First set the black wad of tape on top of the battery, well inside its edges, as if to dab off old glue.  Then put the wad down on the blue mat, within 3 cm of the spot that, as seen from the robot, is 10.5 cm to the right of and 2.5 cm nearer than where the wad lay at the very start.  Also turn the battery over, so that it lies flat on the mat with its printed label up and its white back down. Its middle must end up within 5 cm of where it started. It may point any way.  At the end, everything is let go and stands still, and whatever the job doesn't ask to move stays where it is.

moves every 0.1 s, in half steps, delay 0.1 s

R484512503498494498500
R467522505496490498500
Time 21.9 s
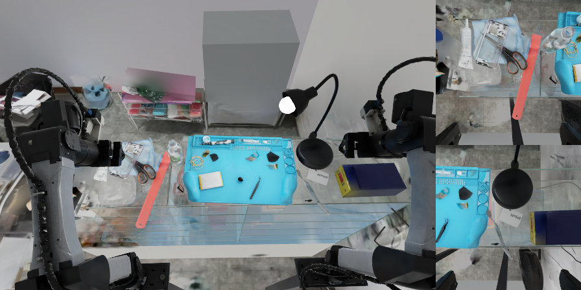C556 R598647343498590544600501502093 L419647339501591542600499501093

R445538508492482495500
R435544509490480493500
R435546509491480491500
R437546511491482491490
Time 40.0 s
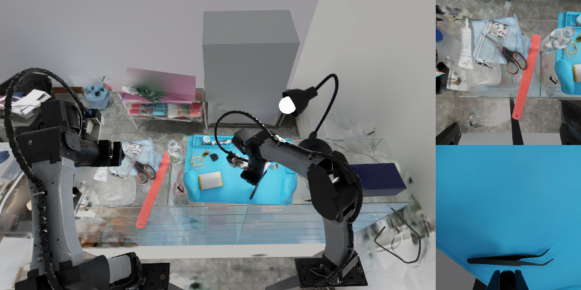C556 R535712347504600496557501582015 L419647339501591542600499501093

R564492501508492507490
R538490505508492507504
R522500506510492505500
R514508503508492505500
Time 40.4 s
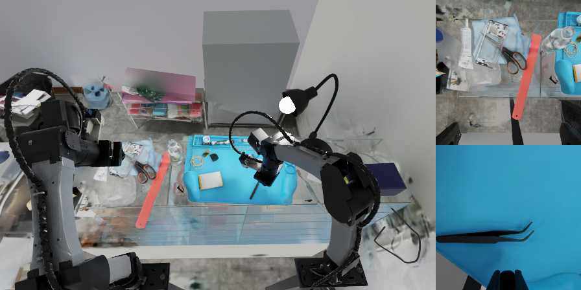C556 R544713346503600496557501582015 L419647339501591542600499501093

R516514499508492505490
R514508503508494505490
R510506505508496505504
R504502506508496505500
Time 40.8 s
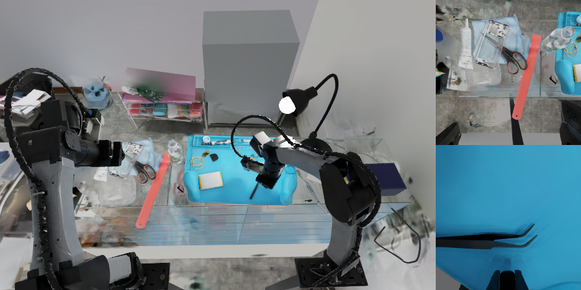C556 R546717346503600496556501583015 L419647339501591542600499501093

R504506504508496505500
R506508502506496502490
R506512500504496502490
R506510502504496502504
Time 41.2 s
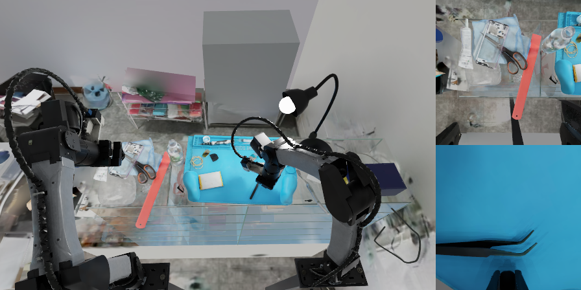C556 R546718346502600498556500583015 L419647339501591542600499501093

R506508500
R508508497
R508506497502498500490
R508506495
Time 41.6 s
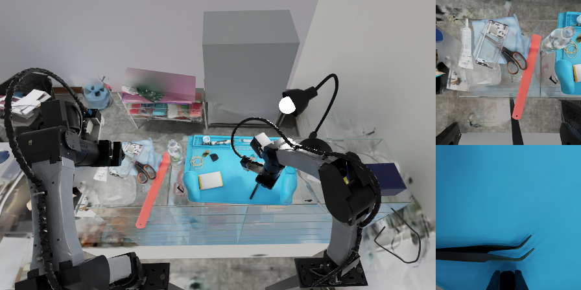C556 R545719347501600500555500583015 L419647339501591542600499501093

R508504495500498500504
R508504495
R508502495
R508502495500498500490
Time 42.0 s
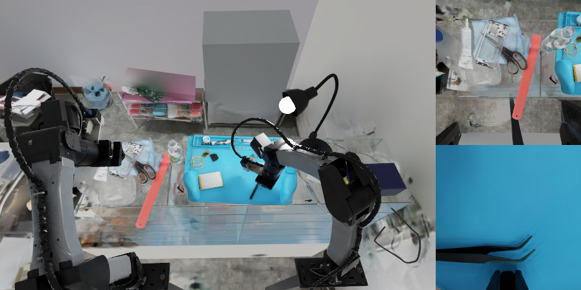C556 R546719347501600500555500583015 L419647339501591542600499501093

R508502497
R508502495500498500504
R508502495
R508502495
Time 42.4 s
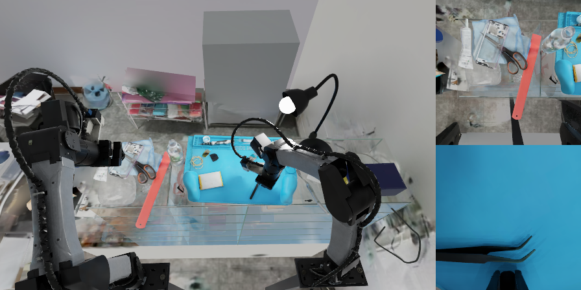C556 R546719347501600500555500583015 L419647339501591542600499501093

R508502497500498500490
R508504495
R508502497500498500504
R506502496
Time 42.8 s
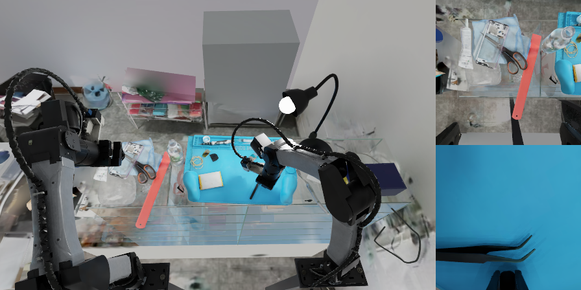C556 R546719347501600500555500583015 L419647339501591542600499501093

R506502496
R506502496502498500490
R506502496
R506502496500498500504
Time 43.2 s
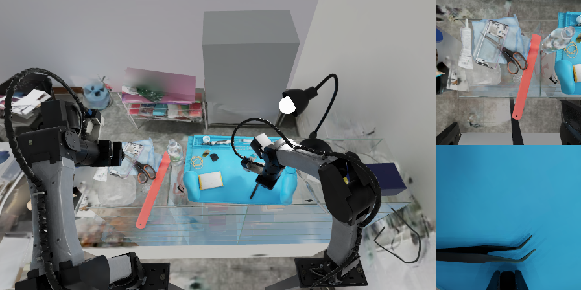C556 R546719347501600500555500583015 L419647339501591542600499501093

R506502496
R506500496
R506502496500498500490
R506500496
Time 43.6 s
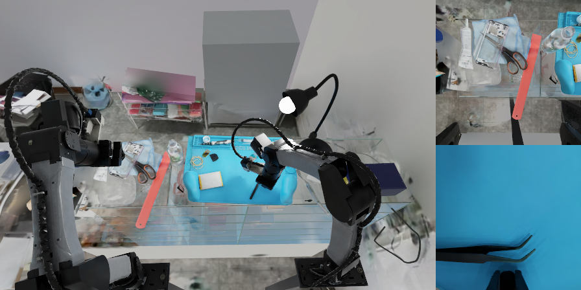C556 R546719347501600500555500583015 L419647339501591542600499501093

R506502496500498500504
R506498496500498500514
R506494496
R506496496502498500514
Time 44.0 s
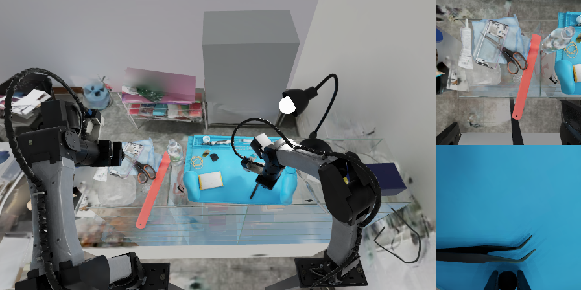C556 R546719347501600500555500583023 L419647339501591542600499501093

R506496496500498500505
R506496496
R506494496
R506494496
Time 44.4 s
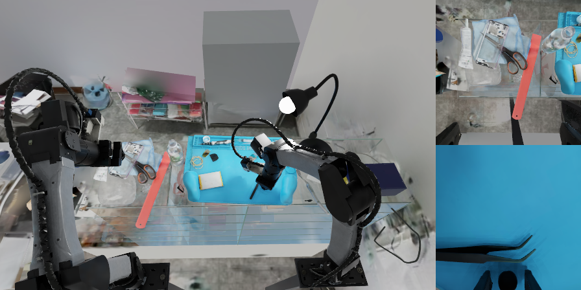C556 R546719347501600500555500583032 L419647339501591542600499501093

R506494496
R506472496
R504450496
R488430501502492500500
R469414510506486502500
R449424512506472504500
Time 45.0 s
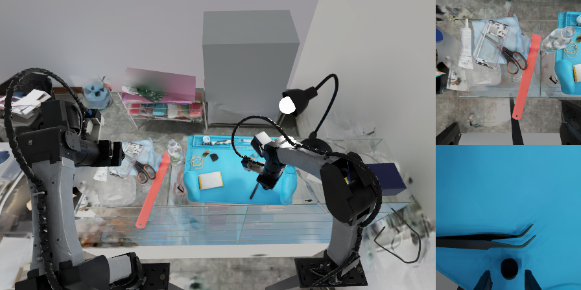C556 R546715347502600498555501584032 L419647339501591542600499501093

R439444505504460502500
R428468498500450500516
R424490498498446498516
R420504500496444496521
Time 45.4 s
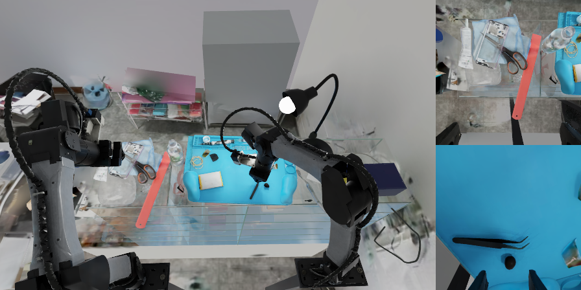C556 R536706350500600502539498592043 L419647339501591542600499501093

R420506500496444496513
R419500504498444498519
R419498504498444498512
R422498502498444498519
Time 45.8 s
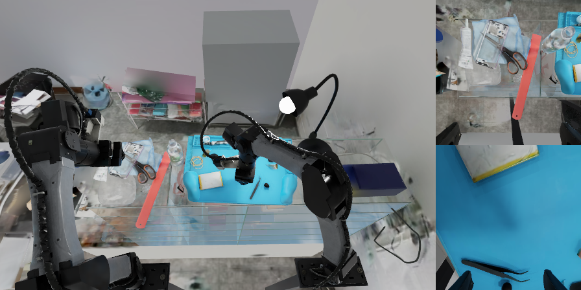C556 R523707352500600502514498599068 L419647339501591542600499501093

R422502502498444498513
R448504494496458496507
R456506493496470496500
R463506491494480496500
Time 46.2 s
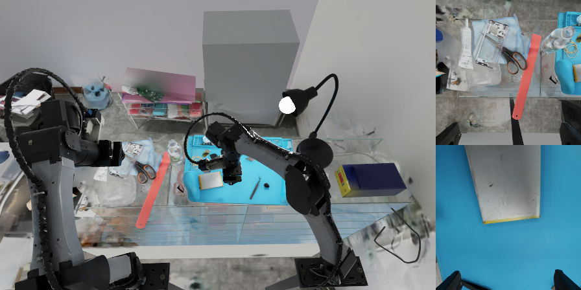C556 R511708354499600502490498599084 L419647339501591542600499501093

R458506497496484498500
R458508495496486498500
R475506488496488498500
R479506488496492498500
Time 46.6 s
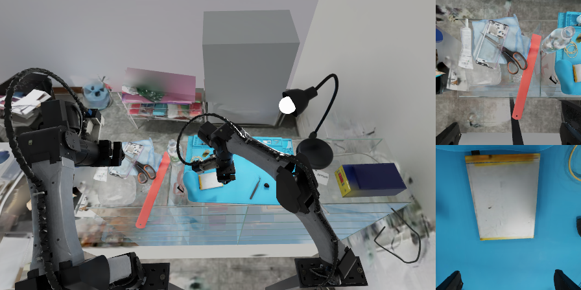C556 R505709356499600502484498599084 L419647339501591542600499501093

R481506488496494498500
R477506492
R477508490
R479510488
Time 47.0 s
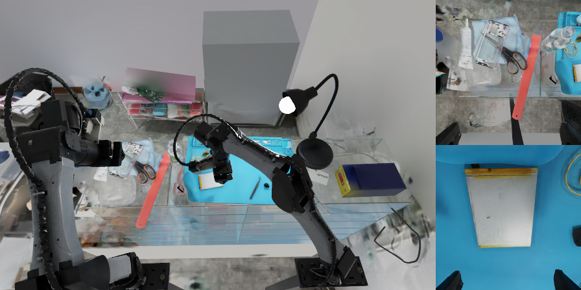C556 R502709356500600502482498598084 L419647339501591542600499501093

R477508490
R481506490
R487506489
R493504487
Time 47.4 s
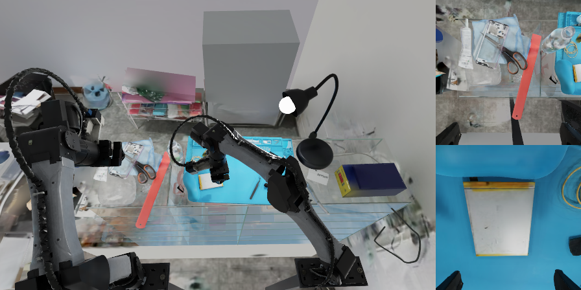C556 R499710356500600502481498598084 L419647339501591542600499501093

R495504488
R493504489
R493504489
R493504489
R493504489
R493504489
R493504491
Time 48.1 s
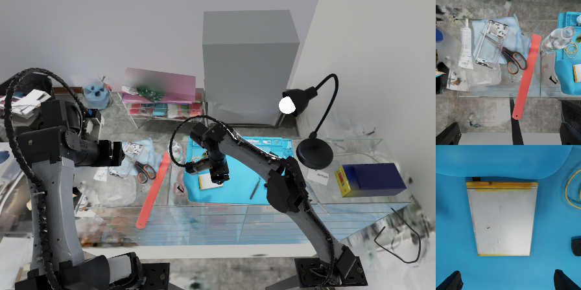C556 R499710356500600501480499598084 L419647339501591542600499501093

R494504494
R496502498
hold
hold
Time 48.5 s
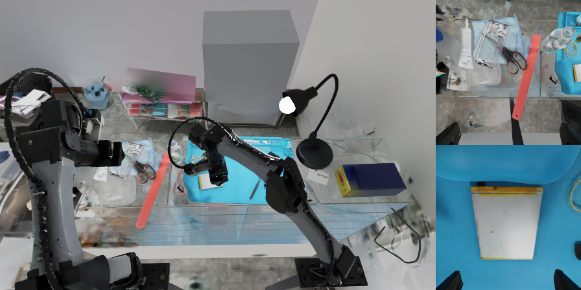C556 R499710355501600501480499598084 L419647339501591542600499501093

R500506500
R502512498
R502516498
R504520498
R502514500
R500510502
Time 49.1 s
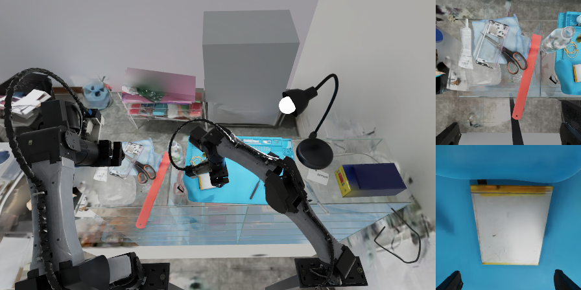C556 R500714354503600499480501598084 L419647339501591542600499501093

R498506504
R496502506504502504500
R498498506506502506500
R498502504504502504500
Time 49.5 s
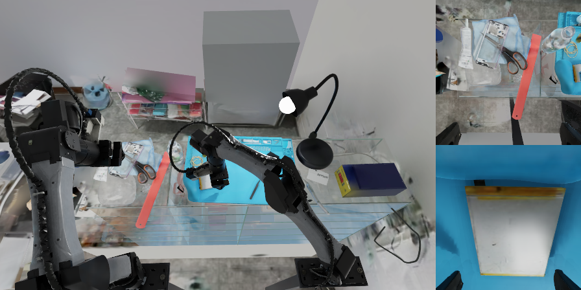C556 R500717354503600499480502598084 L419647339501591542600499501093

R500504502
R495494508506502506500
R496498506506502506500
R498500506504502504500
